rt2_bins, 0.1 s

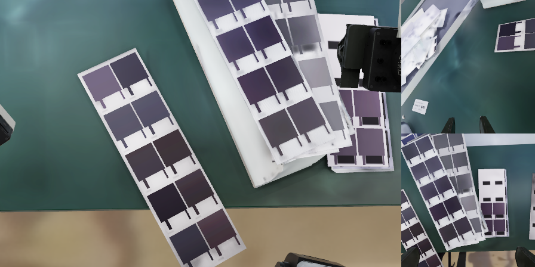R 270 -357 311, 46 -1 -89, -3 -100 0, 92. L 221 122 171, 74 -37 -56, -65 -59 -48, 25. Camera -11 -6 1021, 25 -18 -95, -4 -98 17

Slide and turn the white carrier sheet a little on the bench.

0 128 128 128 128 128 128 0 125 121 124 130 121 121 189
